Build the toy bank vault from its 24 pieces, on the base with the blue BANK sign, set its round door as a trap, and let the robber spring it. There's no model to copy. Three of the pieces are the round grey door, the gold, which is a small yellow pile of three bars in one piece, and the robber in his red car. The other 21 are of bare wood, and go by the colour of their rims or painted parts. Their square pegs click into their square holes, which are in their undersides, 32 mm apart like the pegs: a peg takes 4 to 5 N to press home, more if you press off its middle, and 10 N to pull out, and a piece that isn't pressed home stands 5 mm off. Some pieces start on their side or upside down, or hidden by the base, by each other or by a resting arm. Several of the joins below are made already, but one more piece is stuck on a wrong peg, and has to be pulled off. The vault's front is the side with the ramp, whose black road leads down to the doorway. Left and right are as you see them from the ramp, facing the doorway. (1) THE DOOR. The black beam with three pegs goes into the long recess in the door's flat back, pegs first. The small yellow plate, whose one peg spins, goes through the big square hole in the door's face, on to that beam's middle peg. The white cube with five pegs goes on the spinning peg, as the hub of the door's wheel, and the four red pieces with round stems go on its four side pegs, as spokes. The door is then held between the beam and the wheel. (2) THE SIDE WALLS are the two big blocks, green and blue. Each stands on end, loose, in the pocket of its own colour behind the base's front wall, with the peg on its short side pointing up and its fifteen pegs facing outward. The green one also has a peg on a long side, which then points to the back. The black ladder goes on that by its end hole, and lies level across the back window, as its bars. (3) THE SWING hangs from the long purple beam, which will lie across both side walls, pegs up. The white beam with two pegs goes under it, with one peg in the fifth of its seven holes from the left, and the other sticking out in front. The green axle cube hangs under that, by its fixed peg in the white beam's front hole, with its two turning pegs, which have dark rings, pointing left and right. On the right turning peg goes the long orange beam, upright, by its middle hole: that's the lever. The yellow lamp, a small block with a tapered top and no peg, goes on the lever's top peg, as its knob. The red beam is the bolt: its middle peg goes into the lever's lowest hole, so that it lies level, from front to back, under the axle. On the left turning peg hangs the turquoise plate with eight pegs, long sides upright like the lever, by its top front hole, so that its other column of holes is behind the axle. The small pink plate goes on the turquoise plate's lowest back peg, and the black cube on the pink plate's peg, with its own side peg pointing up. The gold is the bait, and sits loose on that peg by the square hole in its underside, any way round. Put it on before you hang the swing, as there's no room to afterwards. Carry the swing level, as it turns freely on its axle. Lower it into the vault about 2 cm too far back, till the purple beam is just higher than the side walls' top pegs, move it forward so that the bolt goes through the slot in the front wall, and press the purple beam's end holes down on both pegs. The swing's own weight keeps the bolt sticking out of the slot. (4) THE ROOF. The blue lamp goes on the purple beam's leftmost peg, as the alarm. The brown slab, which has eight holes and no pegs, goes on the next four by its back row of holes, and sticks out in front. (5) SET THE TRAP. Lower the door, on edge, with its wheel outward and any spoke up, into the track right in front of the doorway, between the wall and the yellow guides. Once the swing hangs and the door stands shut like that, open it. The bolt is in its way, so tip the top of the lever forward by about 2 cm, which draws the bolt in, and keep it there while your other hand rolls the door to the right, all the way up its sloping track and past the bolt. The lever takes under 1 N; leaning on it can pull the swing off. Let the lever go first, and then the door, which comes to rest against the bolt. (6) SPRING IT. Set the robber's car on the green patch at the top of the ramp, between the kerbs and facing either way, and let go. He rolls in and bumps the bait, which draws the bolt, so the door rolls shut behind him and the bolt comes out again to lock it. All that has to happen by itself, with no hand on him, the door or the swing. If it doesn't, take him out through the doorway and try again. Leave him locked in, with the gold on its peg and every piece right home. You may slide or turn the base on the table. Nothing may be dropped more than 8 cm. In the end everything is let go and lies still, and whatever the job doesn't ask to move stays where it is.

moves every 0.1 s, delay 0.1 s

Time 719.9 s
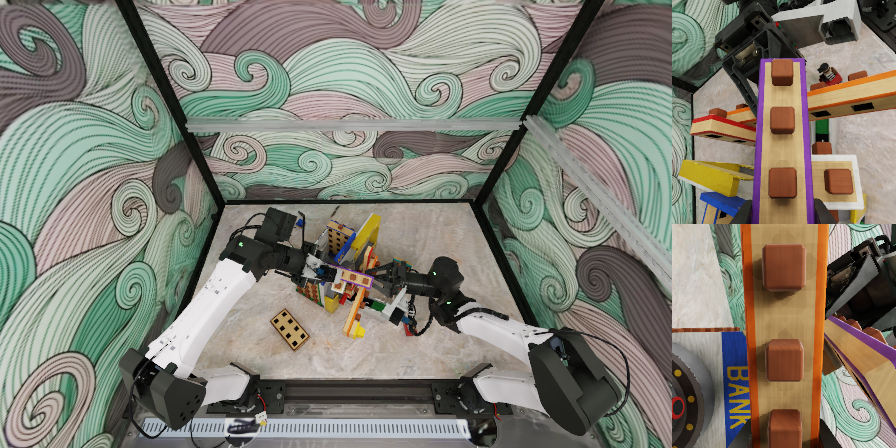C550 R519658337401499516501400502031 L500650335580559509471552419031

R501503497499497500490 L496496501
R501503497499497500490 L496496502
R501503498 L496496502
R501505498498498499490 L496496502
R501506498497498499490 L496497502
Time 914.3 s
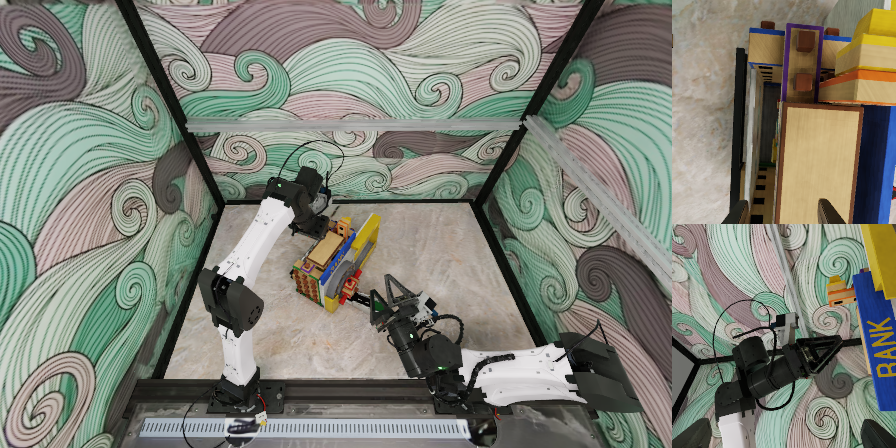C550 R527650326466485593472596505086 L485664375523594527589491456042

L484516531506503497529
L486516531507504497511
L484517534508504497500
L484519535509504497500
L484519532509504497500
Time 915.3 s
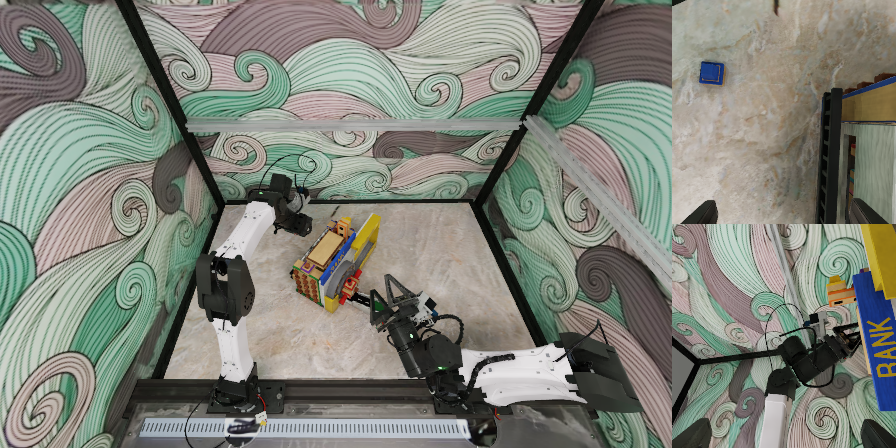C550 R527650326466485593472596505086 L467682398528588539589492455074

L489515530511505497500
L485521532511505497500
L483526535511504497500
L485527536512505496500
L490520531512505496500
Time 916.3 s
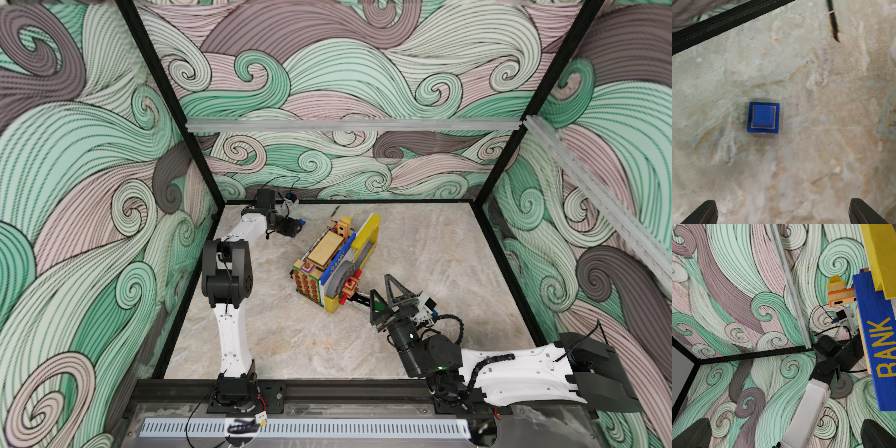C550 R527650326466485593472596505086 L457702417535577554587495451074

L496511518509504498500
L499512516507504498500
L502510514505503499500
L504508513504503499500
L504504512504503499500
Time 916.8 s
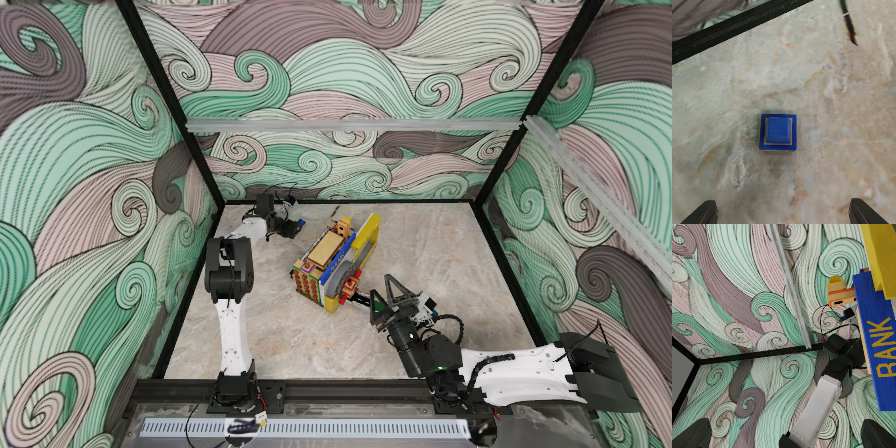C550 R527650326466485593472596505086 L456708421537573557586496449074

L505499512504503499500
L506495514505503500500
L507494515505503500500
L507495515505502500500
L505497512504502500500
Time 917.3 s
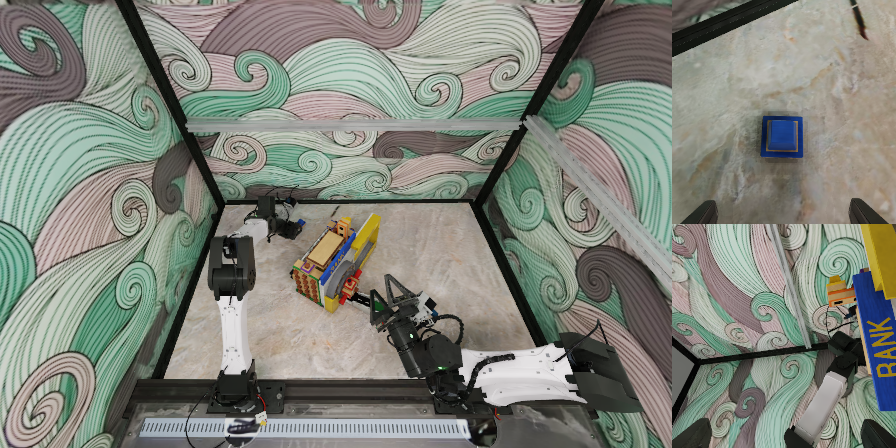C550 R527650326466485593472596505086 L456712424537573557586496449074

L505496510504502500500
L505494509504502500500
L505492509504502500500
L505491508504502500500
L505491508504502500500
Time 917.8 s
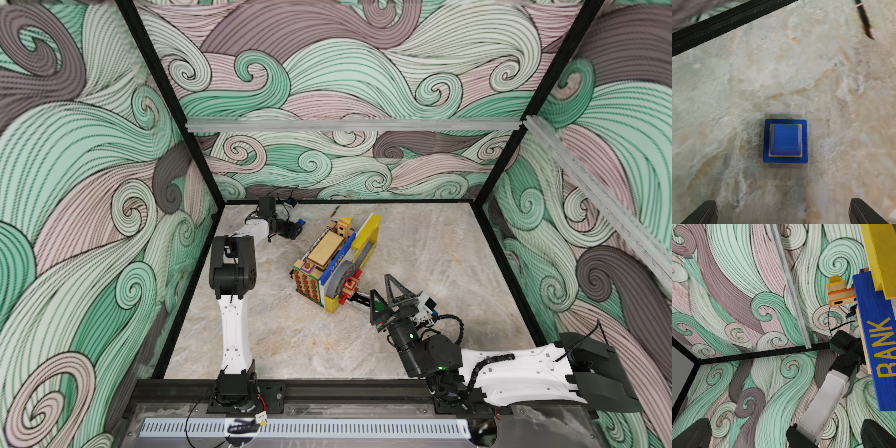C550 R527650326466485593472596505086 L456713425537573557586496449074

L505492508503502500500
L505492507503502500500
L505492507503502500500
L505493506503502500500
L505493506503502500500
L505493506503502500500
L505493506503502500500
L505493506503502500500
L505494506503502500500
L504495504
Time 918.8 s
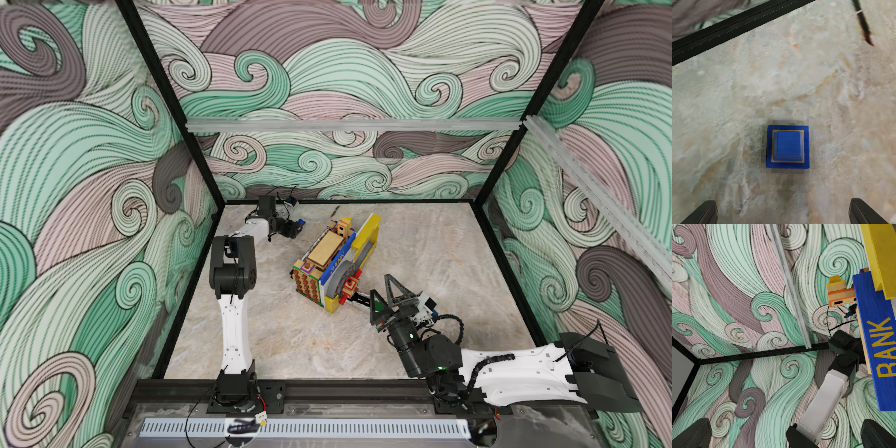C550 R527650326466485593472596505086 L456711426538572558586497449074

L503498502
L502500501
L502500500
L502500500
L502500500
L502500500
L502500500
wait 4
L504504503
L505507506
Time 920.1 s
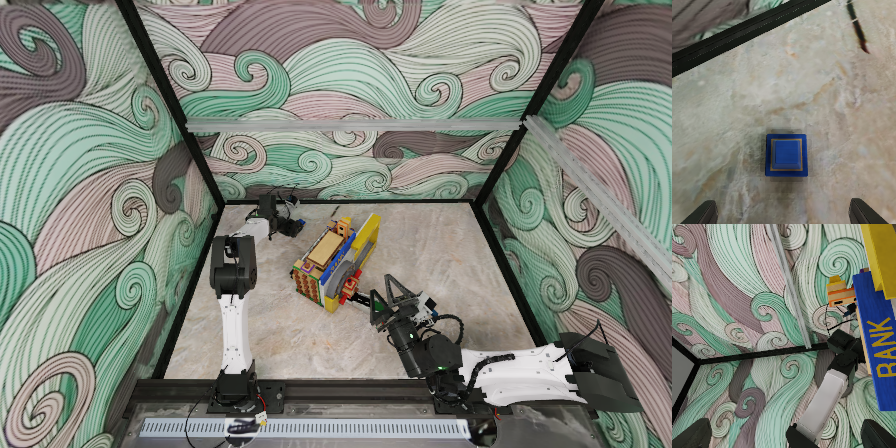C550 R527650326466485593472596505086 L457711426538571559585498448074

L506510508
L506510508499500499500
L505509509
L505508510
L504508508
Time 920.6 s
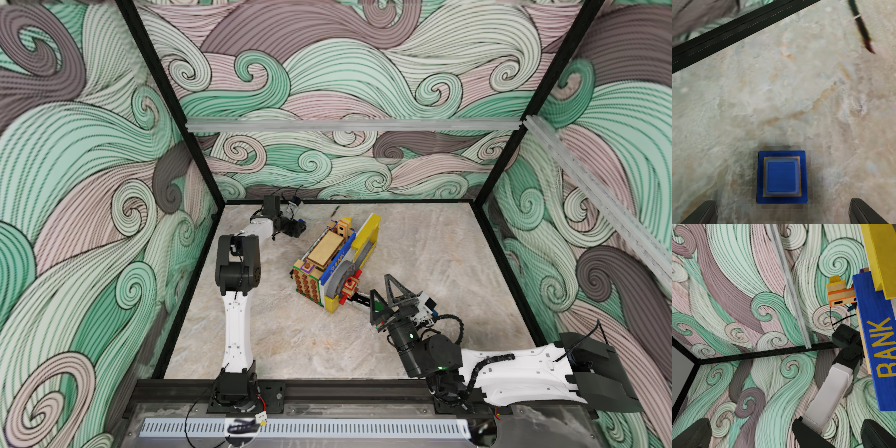C550 R527650326466485593472596505086 L460715430539571558584498446074

L503506505
L502505504
L501504505
L501503505
L501505504
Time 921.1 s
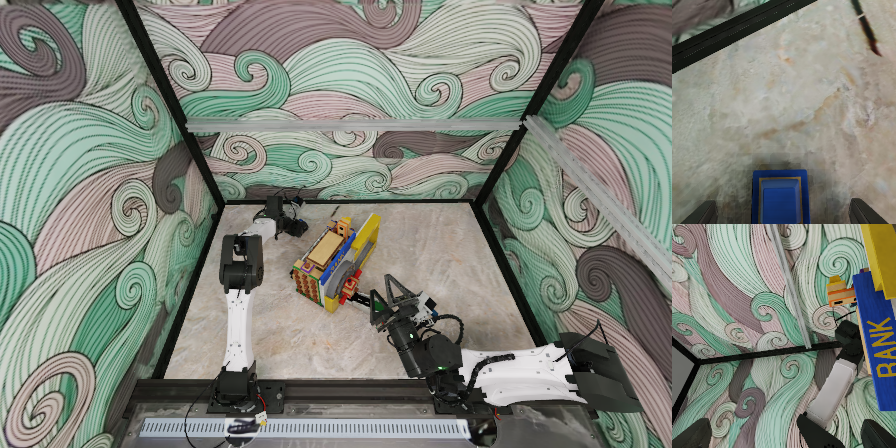C550 R527650326466485593472596505086 L462718432540571558584498445074

L501505504
L500504504
L499503503
L498501502
L498501501
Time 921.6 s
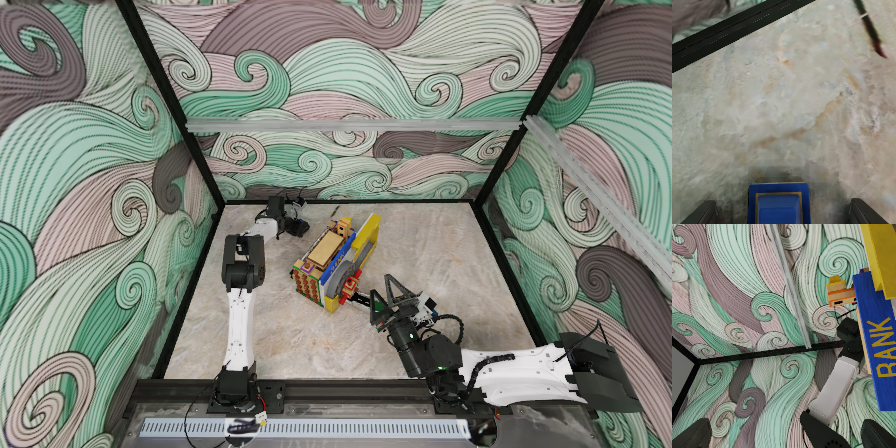C550 R527650326466485593472596505086 L462719433540571558583498445074

L498501501
L498501500
L498501501
L498501500
L498501500
L498501500
L498501500
L498501500
L498501500
L498501500
L497501500
L497501500
L497501500
L497501500
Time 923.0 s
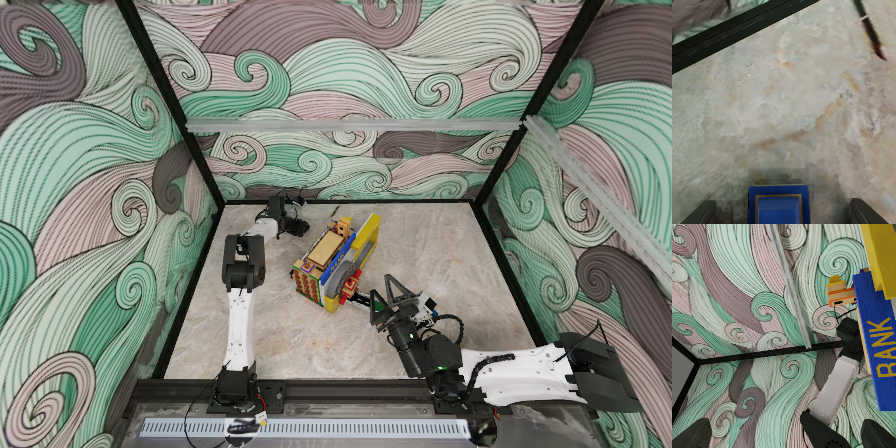C550 R527650326466485593472596505086 L463719433540571558584497445074

L497501500
L498501500
L498501500500499501460
L498501500500499501460
L498501500500499501460
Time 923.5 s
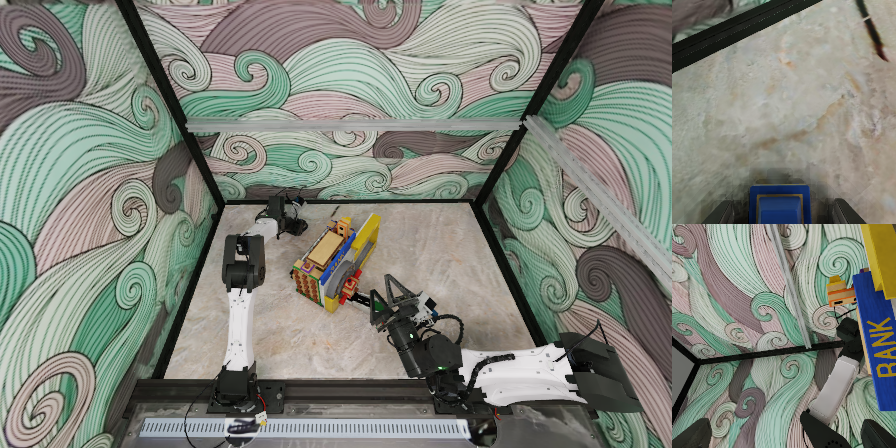C550 R527650326466485593472596505086 L463719433540571558584496446045

L498501500500499501464
L498501500500500501469
L499501500500500501469
L498501500500500501469
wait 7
L499492500
L499483500
L500469499
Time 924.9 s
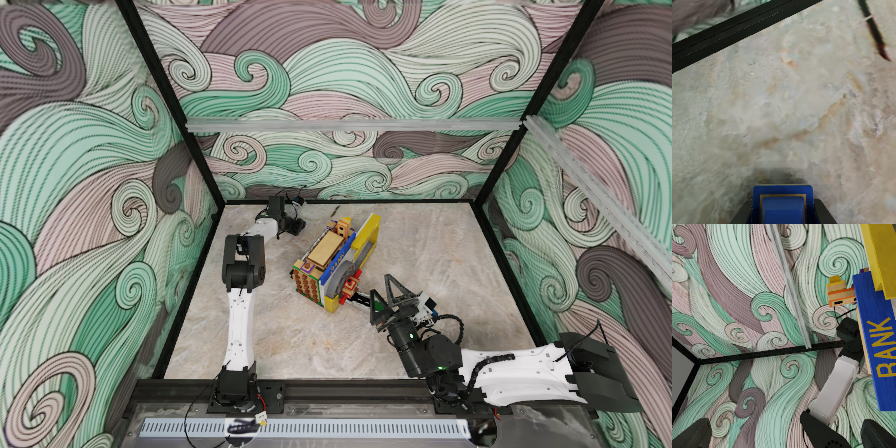C550 R527650326466485593472596505086 L462719433539571558585497447030

L502457497
L507443489
L513429481
L519416470503501499490
L517431475504501499490
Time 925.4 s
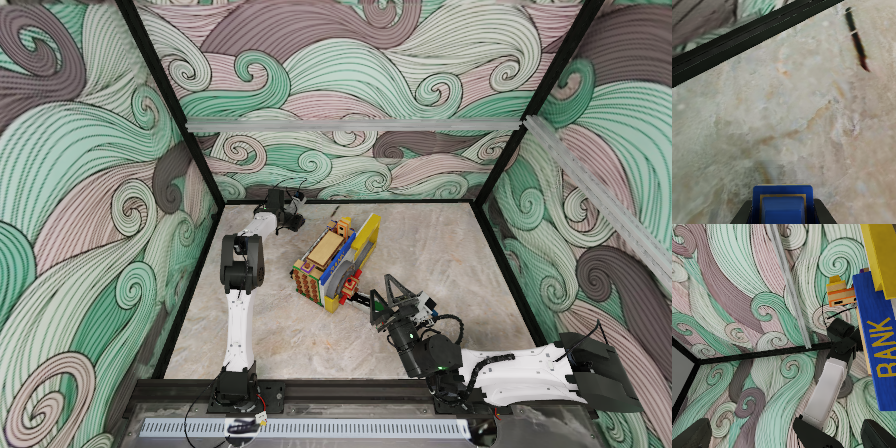C550 R527650326466485593472596505086 L463709431538573557585497447030

L517440467
L515451460
L515454447496498499490
L517446441498498499490
L516440439
